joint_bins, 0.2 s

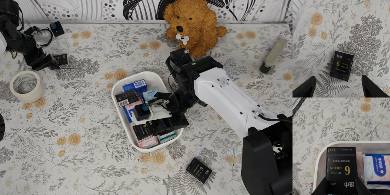R joints 24 120 94 -66 -38 -88, 313 -46 96, -27 56 -78, 92 40 -4, 39. L joints 5 145 134 -60 22 66, 566 294 76, 35 -33 -88, -87 -46 -17, 74. Camera 52 -39 808, 44 2 -90, 2 -100 -1

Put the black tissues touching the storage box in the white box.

128 128 128 128 128 129 70 128 128 127 130 128 127 211
